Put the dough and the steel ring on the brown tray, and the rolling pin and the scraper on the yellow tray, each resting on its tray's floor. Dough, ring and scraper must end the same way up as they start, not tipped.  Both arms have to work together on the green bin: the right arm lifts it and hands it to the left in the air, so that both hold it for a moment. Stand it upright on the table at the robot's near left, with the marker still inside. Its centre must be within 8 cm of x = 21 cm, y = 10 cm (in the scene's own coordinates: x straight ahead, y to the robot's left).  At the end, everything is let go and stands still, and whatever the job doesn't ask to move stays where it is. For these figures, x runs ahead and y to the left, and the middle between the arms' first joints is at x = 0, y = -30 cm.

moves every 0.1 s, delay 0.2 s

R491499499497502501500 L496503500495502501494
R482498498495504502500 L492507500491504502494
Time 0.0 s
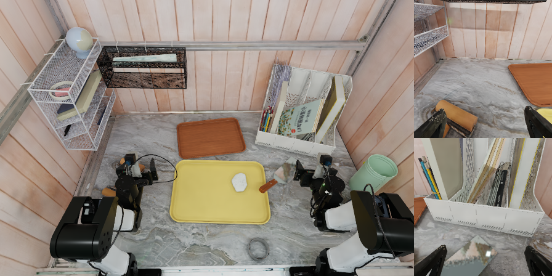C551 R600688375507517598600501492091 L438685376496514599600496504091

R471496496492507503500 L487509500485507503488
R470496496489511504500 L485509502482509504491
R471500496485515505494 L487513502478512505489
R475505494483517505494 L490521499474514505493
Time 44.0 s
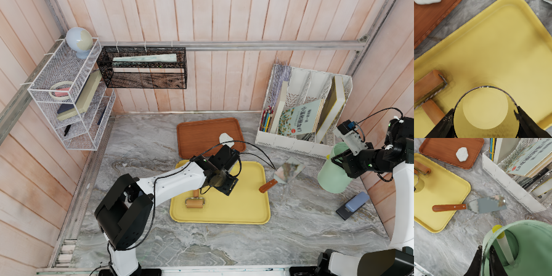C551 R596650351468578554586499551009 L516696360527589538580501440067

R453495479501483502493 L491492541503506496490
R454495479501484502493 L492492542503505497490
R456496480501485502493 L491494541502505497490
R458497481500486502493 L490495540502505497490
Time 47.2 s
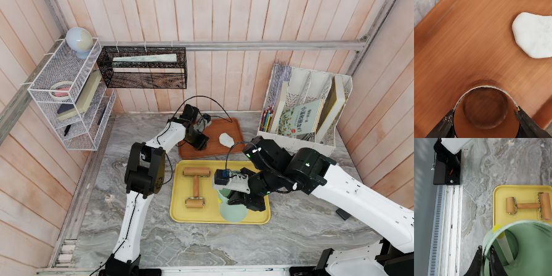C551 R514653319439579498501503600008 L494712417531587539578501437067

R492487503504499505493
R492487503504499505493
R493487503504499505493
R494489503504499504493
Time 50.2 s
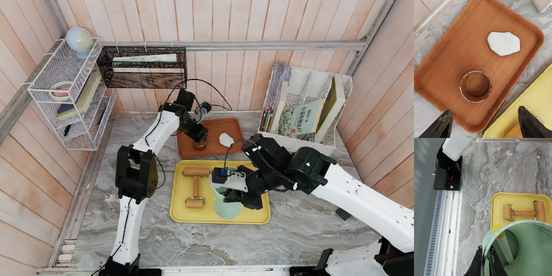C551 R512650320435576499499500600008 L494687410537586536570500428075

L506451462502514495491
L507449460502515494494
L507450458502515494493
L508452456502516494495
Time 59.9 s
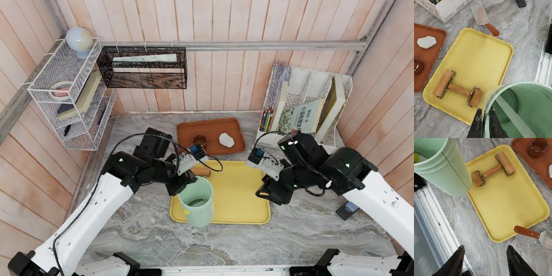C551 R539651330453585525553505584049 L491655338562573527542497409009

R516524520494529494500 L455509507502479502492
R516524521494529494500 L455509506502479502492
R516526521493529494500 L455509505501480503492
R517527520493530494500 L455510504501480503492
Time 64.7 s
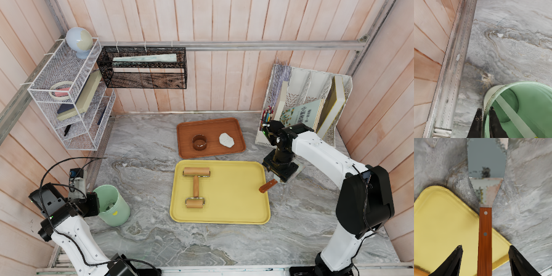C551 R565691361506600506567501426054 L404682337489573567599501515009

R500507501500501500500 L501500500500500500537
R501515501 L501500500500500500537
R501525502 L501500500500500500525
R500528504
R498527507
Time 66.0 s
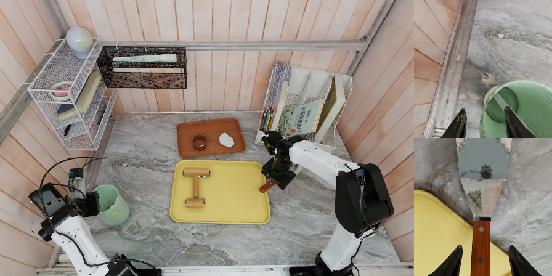C551 R565703360506600507567501426054 L404682337489573568599501515044

R499518503
R499516503
R499513503
R499510503
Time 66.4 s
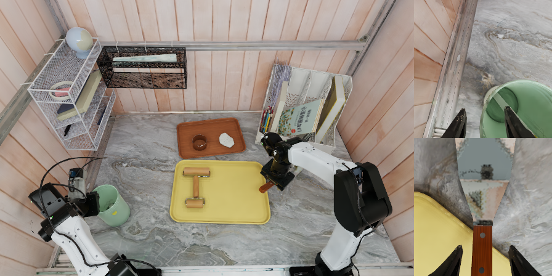C551 R565705360505600507567502426054 L404682337489573568599501515044

R499509502
R499509501
R499509501
R500507501
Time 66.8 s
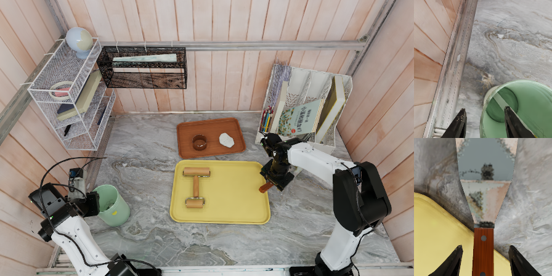C551 R565706361505600508567502426054 L404682337489573568599501515044

R500504501
hold
hold
hold
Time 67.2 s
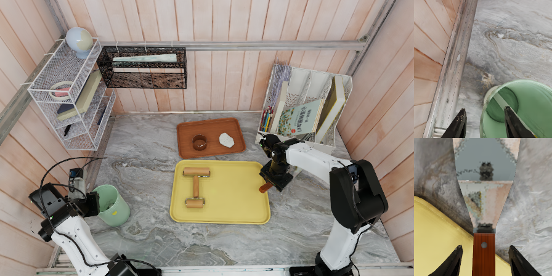C551 R565708361506600506567501426054 L404682337489573567599501515044

hold
R500500500500501500460
R500500500500501500460
R499500500500501500465
R500500500500500500479
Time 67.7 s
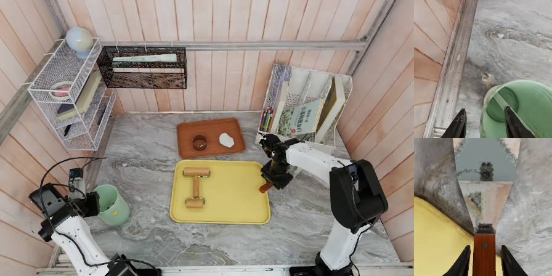C551 R565708361506600506567501426022 L404682337489573567599501515044

R500500500500500500480
R500500500500500500480
R500495500 L500496499
R500489500 L500492497
R500478500 L501485496
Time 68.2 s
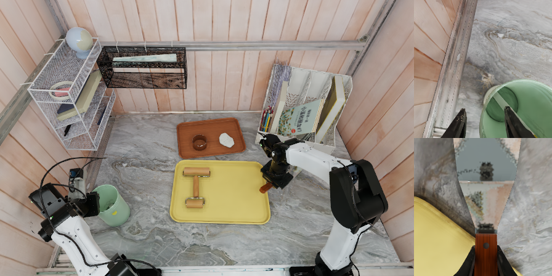C551 R565708361506600506567501426022 L404682337489573567599501515044

R499468500 L500478496
R492460497 L499467495
R486456490 L500461493
R477462480 L502459492
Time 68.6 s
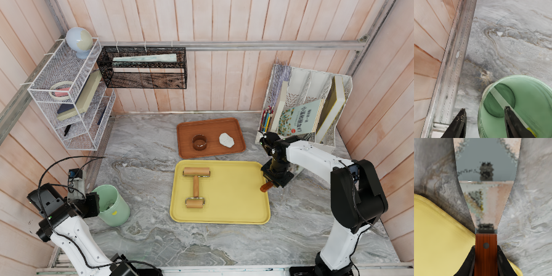C551 R565704361506600505566499425022 L405679335489574566599500517044

R470468473502499501490 L505460491501503500500
R466476470 L507466492500504499500
R467482470502500501490 L508472493500504498500
R467485472 L507484496500504498500
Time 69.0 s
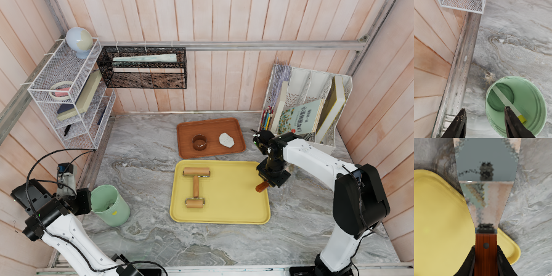C551 R558698356506600504568499426022 L403668332486573567598502518044

R467487472 L506492499500503498500
R465489475502501501490 L505496501501503499500
R464489477 L502494502501503500500
R461489484 L501494503502503500500
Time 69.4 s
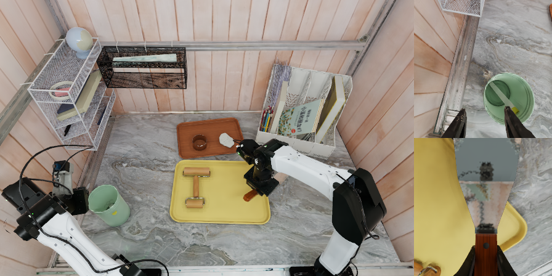C551 R544696346506600504569499428022 L405664330488574566598501517044

R458491489502501501490 L501493503502503500500
R457494495 L500493503
R458495497 L500495502
R459495500500501500490 L500498501
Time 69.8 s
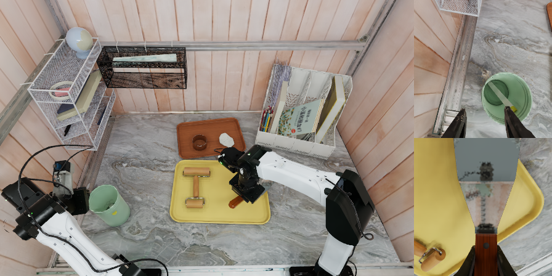C551 R532695342505600506570501429022 L405663331489574566599500516044

R460496501
R475496499
R480502498500499499490
R484506497
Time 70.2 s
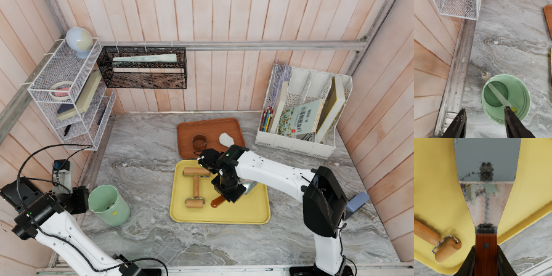C551 R516697344504600507570502429022 L405662331490573567599500515044

R482507498
R486510498
R492508499
R494507500
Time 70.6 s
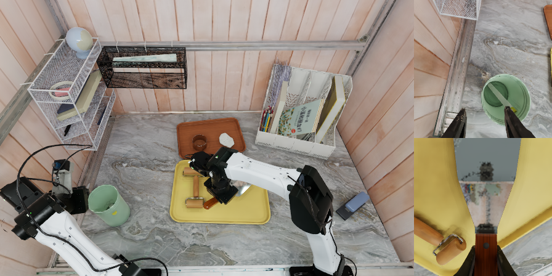C551 R513700343506600505570500429022 L405662331490573567599500515044

R497508499
R498509498
R499509498
R498509498
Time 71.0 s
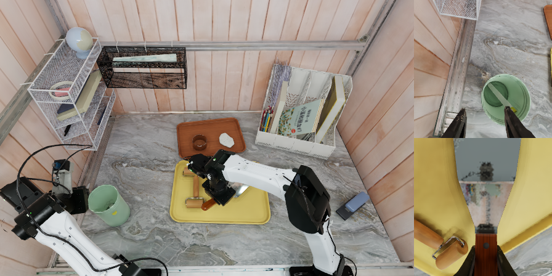C551 R512703343505600506570501429022 L405662331490573567599500515044

R499509498
R498507498
R498504498
R499502498
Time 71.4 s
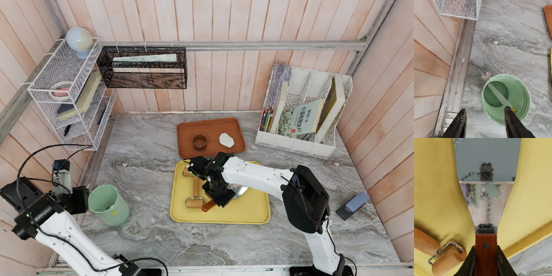C551 R512706343505600506570501428022 L405662331490573567599500515044

R499501497
R499501497
R499500497
R499500497
R499500497
R499500497
hold
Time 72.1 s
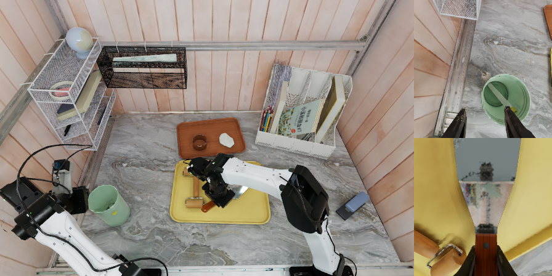C551 R511707344505600506570501429022 L405662331490573567599500515044

hold
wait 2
R500499500499500500526
R500499500499500500526
R500499500499500500521
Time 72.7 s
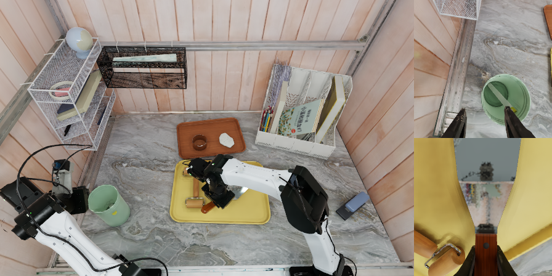C551 R511707343505600506570501429025 L405662331490573567599500515044

hold
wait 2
R500494500
R500490500
R500484500
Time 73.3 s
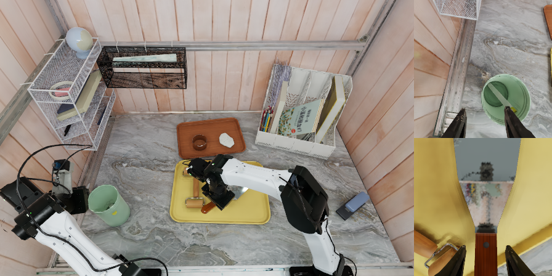C551 R511707343505600506570501429046 L405662331490573567599500515044

R501481499
R502473499
R503466499
R503461498
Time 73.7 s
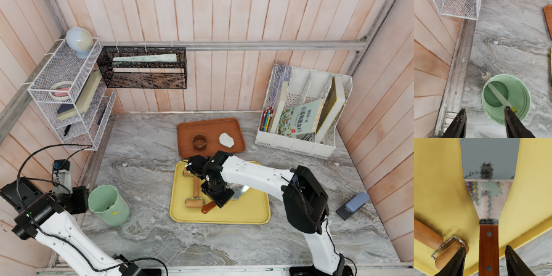C551 R510702343505600506570501429046 L405662331490573567599500515044

R505459497
R507464496
R508470495
R509482495
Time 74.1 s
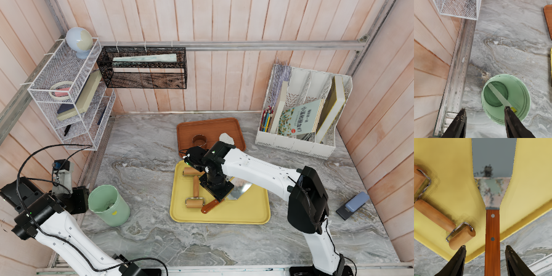C551 R509692344503600507570503429046 L405662331490573567599500515044

R508491495
R506496496
R504497498
R502497499
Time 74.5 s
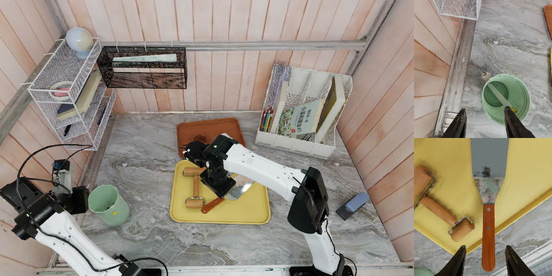C551 R510686343505600506570501429046 L405662331490573567599500515044

R501497500
R501497500
R500497500
R500498500
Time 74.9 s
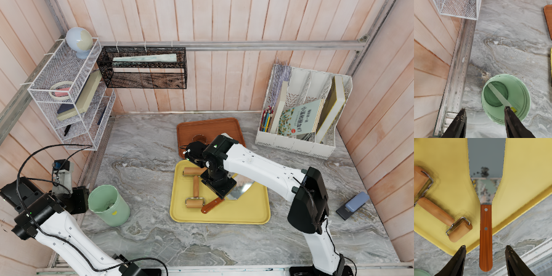C551 R511686343506600505570500429046 L405662331490573567599500515044

R500498500
hold
hold
hold
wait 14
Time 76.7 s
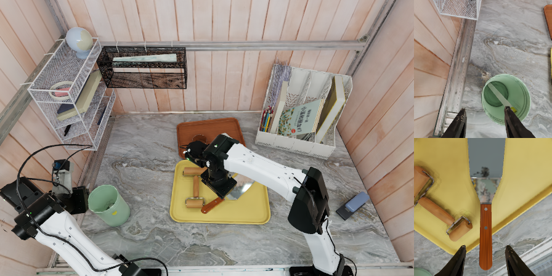C551 R511686343505600506570500429046 L405662331490573567599500515044

hold
